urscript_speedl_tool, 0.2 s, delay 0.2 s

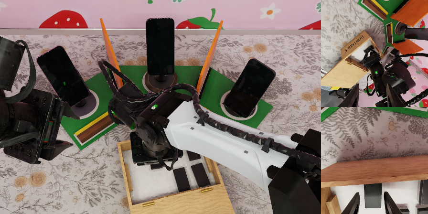R -16 689 304, -5 98 19, 99 3 15, 39. L -155 482 256, 41 85 34, 25 -46 85, 42. Camera 759, 0 85 53, 100 0 0

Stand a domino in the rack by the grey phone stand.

speedl(in_tool([-0.001, 0.000, 0.004, -0.02, -0.01, 0.00]), a=5) # right
rq_move(153) # right
speedl(in_tool([0.000, 0.000, 0.000, 0.00, 0.00, 0.00]), a=5) # left
rq_move(143) # left
